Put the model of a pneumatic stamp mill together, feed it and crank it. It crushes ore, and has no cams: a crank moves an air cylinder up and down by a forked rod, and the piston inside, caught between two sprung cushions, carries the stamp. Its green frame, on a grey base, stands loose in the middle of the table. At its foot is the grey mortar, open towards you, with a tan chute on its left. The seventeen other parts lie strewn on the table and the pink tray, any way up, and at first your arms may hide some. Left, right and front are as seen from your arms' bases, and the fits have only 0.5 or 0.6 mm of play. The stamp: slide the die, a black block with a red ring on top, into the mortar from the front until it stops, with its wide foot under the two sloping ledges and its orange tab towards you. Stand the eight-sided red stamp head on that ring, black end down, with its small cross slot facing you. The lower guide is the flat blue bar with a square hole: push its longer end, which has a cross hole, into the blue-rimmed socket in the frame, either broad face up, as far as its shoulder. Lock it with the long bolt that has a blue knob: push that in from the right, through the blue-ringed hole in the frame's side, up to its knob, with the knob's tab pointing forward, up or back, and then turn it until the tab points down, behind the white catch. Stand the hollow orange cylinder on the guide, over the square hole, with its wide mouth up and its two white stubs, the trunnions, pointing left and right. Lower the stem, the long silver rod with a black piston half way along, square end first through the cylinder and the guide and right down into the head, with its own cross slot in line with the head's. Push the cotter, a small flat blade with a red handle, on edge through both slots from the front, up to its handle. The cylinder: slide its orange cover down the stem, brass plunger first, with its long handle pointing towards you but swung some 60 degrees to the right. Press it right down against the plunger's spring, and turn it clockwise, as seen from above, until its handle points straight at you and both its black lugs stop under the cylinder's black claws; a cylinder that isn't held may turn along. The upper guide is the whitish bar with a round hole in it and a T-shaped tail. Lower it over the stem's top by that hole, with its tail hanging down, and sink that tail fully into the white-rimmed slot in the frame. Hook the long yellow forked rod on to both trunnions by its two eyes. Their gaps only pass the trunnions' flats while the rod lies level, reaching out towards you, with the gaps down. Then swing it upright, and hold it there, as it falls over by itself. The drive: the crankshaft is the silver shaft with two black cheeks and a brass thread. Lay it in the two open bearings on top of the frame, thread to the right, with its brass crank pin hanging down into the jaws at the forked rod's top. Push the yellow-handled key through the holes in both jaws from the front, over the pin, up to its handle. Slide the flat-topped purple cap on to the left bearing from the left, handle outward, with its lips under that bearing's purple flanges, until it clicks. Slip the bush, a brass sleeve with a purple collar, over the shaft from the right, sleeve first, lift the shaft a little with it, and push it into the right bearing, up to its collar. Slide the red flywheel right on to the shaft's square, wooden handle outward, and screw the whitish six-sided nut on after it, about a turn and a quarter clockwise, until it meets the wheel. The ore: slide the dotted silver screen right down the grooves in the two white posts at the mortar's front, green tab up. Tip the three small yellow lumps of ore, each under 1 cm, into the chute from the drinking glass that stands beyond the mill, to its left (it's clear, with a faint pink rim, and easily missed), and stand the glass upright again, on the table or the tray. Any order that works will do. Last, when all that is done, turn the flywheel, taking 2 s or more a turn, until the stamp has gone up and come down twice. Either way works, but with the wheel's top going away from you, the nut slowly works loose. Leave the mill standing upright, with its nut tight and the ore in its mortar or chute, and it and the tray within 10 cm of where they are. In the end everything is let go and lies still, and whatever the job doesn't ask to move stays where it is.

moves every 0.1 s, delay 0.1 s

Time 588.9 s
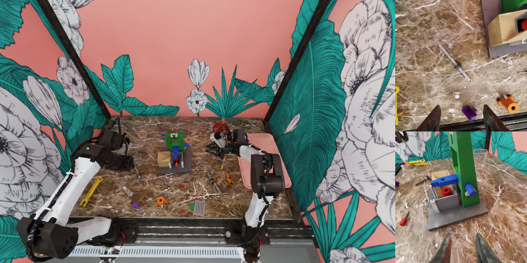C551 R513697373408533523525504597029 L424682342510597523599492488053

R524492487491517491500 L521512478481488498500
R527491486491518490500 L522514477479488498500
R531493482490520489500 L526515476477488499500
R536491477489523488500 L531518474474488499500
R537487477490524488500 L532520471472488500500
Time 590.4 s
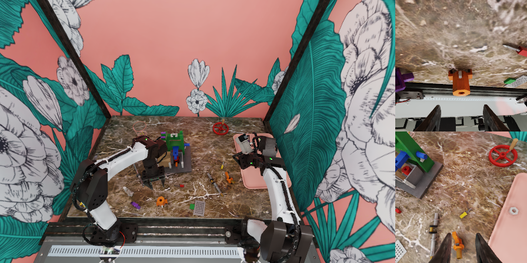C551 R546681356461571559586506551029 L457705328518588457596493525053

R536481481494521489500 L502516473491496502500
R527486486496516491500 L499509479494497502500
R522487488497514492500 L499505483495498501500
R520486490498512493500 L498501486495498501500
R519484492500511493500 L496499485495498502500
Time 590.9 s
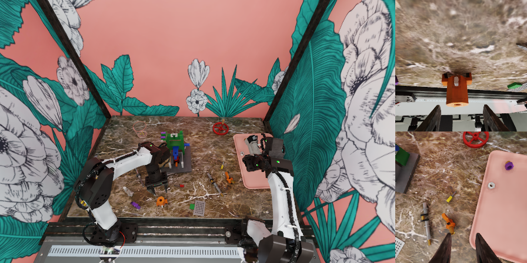C551 R555678350480580557595501532029 L459712324520586453596493528053

R518483493501510493500 L495498485495499502500
R515484494502509494500 L494497485495499503500
R514484496502508494500 L493496486495499503500
R511487499503506495500 L493494487494499503500
R508491501503504496500 L492493487494500504500
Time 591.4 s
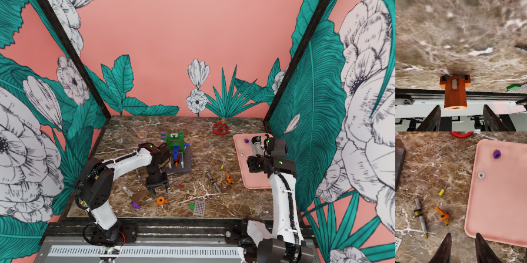C551 R560678347490583555597497523029 L460713324520586454596492528053

R506494502503502497500 L492492488494500504500
R505494503503502498500 L492492488493500504500
R504494503503502498500 L492492488493500504500
R504494503503501498500 L492493487493500504500
R504494503503501498500 L492493486493500505500
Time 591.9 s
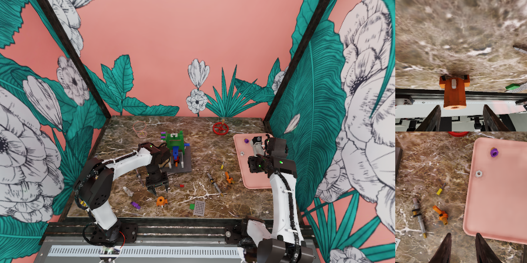C551 R561678347491584554598497521029 L460713325521586454596492528053

R503493503503501498500 L491494486493500505500
R503494503503501498500 L491494487493500505500
R503494503503501498500 L491494487493500505500
R503493503503501498500 L491493487493500505500
R503493503503501498500 L491493487493500505500
R503493503503501498500 L491494487493500505500
R503494503503501498500 L491494487493500505500
R503493503504501498500 L491494487493500505500
R503493503504501498500 L491494487493500505500
R503493503504501498500 L491494486493500505500
R503493503504501498500 L491494487493500505500
R503494503503501498500 L492495488494500504500
R503494503503501498500 L493495489494500504500
R502495503503501499500 L493495489495500504500
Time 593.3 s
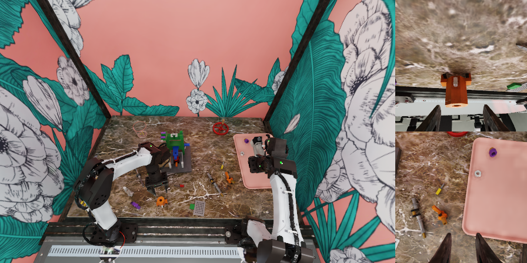C551 R561677347492584554598496521029 L459712324520586453596493528053

R501495504503500499500 L493495489495500504500
R501495504503500499500 L493495489495500504500
R501495504 L493495489495500504500
R501495503 L493495489495500504500
R501495503 L494496491495500503500
R501495503 L496497493496500502500
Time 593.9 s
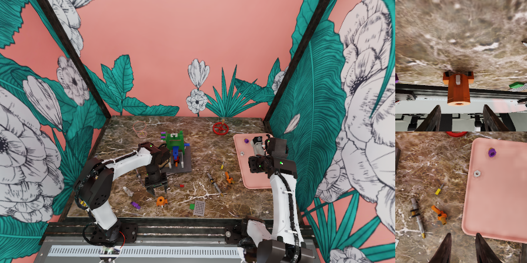C551 R561677347493583555598495520029 L458712323519585451596495528053

R501495503 L498498496
R501495503 L499498498
R501496503 L499499499
R501497503
R501498502
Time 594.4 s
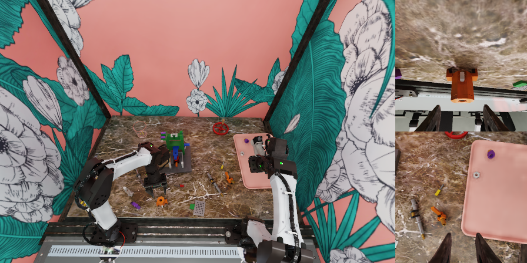C551 R561677347493583556598495520029 L458711322517585450596497528053

R500498502
hold
hold
hold
hold
L502504497
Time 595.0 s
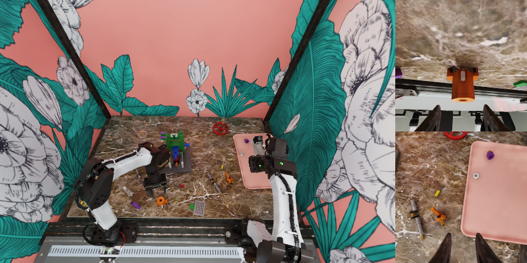C551 R562677348493582556598494520029 L458711321517584449596498528053

L503508494
L504513492
L505518490
L505516491499500500500
L505515494
L505515496
L504516494
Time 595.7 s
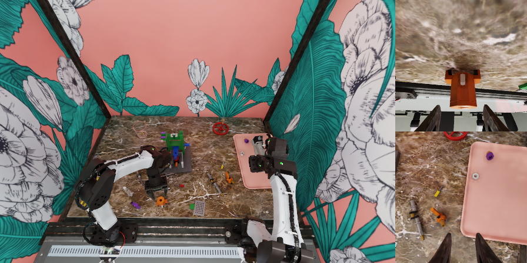C551 R562676348494582557598494520029 L459714319516584449596498527053

L503516493
L503516493
L503516494
L503514495
L503511497
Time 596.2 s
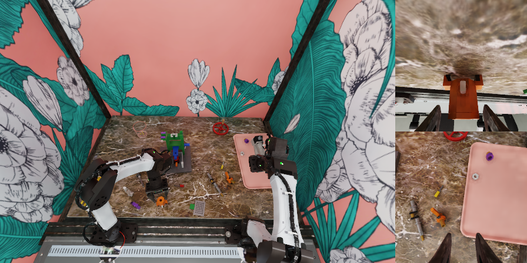C551 R562676348494582557598494520029 L459717317516584449596498527053

L502509497
L502508497
L501508497
L501508496
L501508496
L501508496
L501508496
L501508496
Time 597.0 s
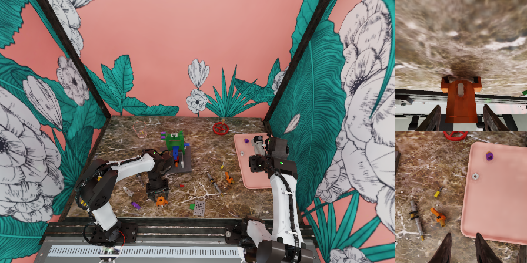C551 R562676348494582557598494520029 L460718317517584449596497527053

L500507497
L501504499
hold
hold
hold
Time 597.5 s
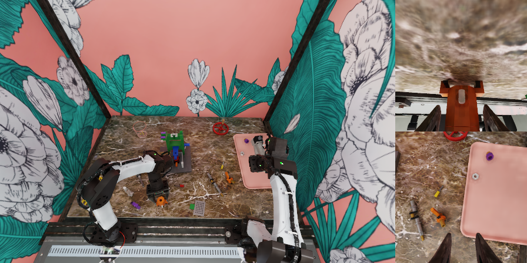C551 R562676348494582557598494520029 L460720316517584448596498528053

L500500500500500500460
L500500500500500500460
L500500500500500500464
L500500500500500500467
L499500500500500500467
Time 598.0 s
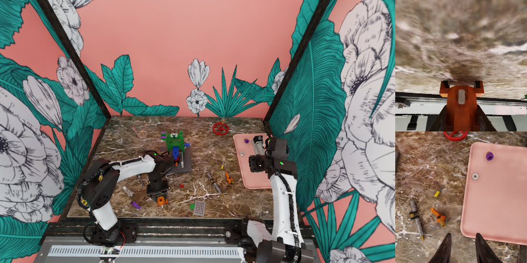C551 R562676348494582557598494520029 L460720316517584448596498528034

L499500500500500500467
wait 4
L499494500
L499488500
L499480499
L499471499
L501470501
L501472501
L499480499
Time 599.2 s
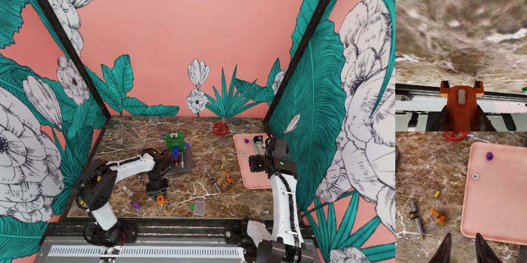C551 R562676348494582557598494520029 L460716316517584448596498528034

L499485498
L500487499
L501488501
L501488501
L501488501
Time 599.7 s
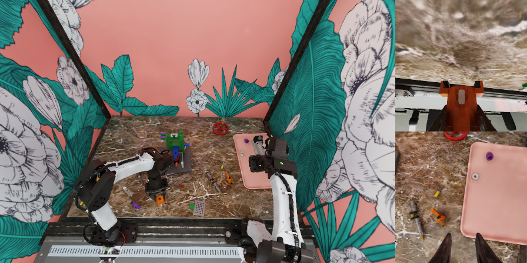C551 R562676348494582557598494520029 L459714316516583447596500528034

L501488501
L501489502
L501489502
L501490502
L501492501
L501492501
L501492501
L501492501
L501492502
L502493502
L502493501
L501493501
L501493501
L501493502
L501493502
R493500499498500503540 L502492504504501497490
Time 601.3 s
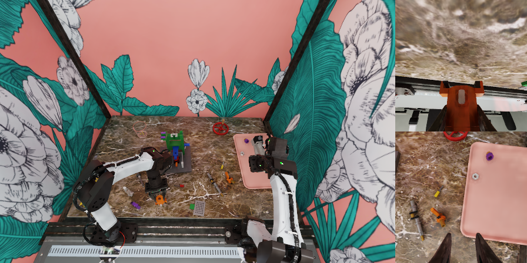C551 R562676348494582557598494520029 L459713316516583447596499528034

R485499499496500505540 L502492507507503496490
R472493497494501510525 L501489509510504494490
R461490493491501514505 L500487511513505493490
R462489490490503515500 L499488511514505493490
R460490488489504516500 L499488513515505492490
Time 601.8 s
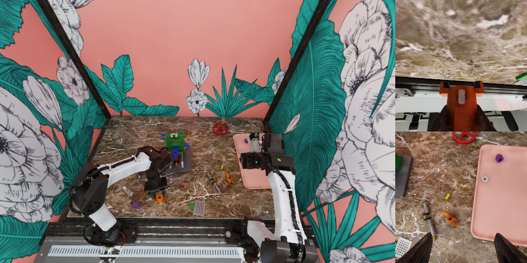C551 R554672349487583555598502521073 L460709317519586452596493526034

R457492487488504517500 L500489513515506491490
R454492487487504518500 L501489514516506491490
R454491487487505519500 L502488516517507490490
R455490487486506519500 L502487518519506490490
R457490487487506518500 L503487519519506490490
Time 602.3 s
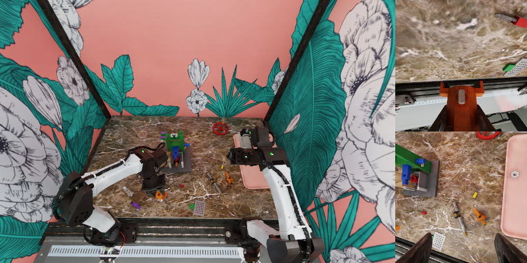C551 R538666348472584547596522517073 L461703319527589464596478518034

R457487492489505518500 L503487519518506490490
R457485496491504518500 L504488519518506490490
R457483500493504518500 L504488520518506490490
R465485501495503515500 L503490517516505492490
R464485500495503516500 L505488518516505491490
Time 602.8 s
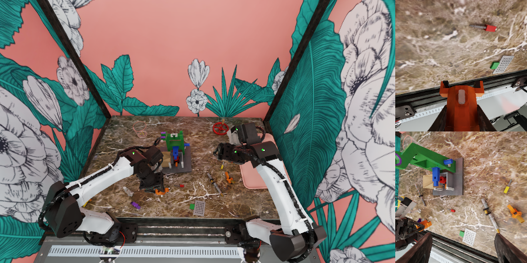C551 R522659347458581540590542510073 L461698321535591477593466508034

R460483498494503516500 L507486518517506489490
R454481497493503518500 L509483518518506487490
R452480496492503519500 L510481519519507486490
R453479496492503519500 L511479520520507485490
R455479496492503519500 L511479520520507485490
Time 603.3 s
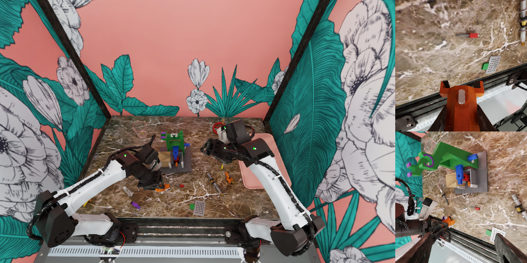C551 R507653346445575536581558503073 L461692324544589487590456498034

R454477497492503520500 L511478521521507485490
R454477497492504520500 L511476522522507485490
R458478498493503518500 L511476521521507486490
R457477498493503518500 L512473523523508484490
R457476499494503518500 L513470524526508483490
